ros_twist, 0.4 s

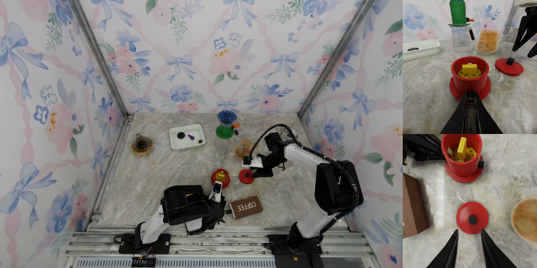R 296 -175 62, -1 46 -89, 100 0 -2, 39. L 233 -3 28, 93 -29 -22, -30 -95 0, 13. Camera -120 83 879, 63 0 -78, 0 -100 1

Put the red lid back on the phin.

right_twist: {linear: {x: 0.000, y: -0.001, z: -0.001}, angular: {x: 0.00, y: 0.01, z: 0.00}}
right_gripper: {position: 0.040}
left_twist: {linear: {x: 0.000, y: 0.000, z: 0.000}, angular: {x: 0.00, y: 0.00, z: 0.00}}
left_gripper: {position: 0.000}
